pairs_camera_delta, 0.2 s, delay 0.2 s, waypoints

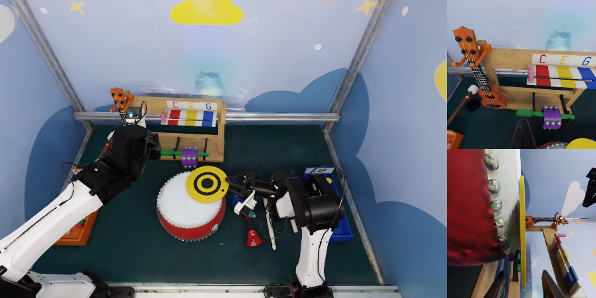R 18 120 886, -98 -17 13, 1 -65 -76, 39. L -225 -43 744, -4 -51 86, 100 -2 4, 0. Camera 893, 1 -64 -77

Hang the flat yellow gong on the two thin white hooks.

R: position x=-12 y=-3 z=+1 rotation rx=+1.2 ry=+0.3 rz=+0.0 grip=-1 | L: position x=+0 y=+0 z=+0 rotation rx=+0.0 ry=+0.4 rz=-0.1
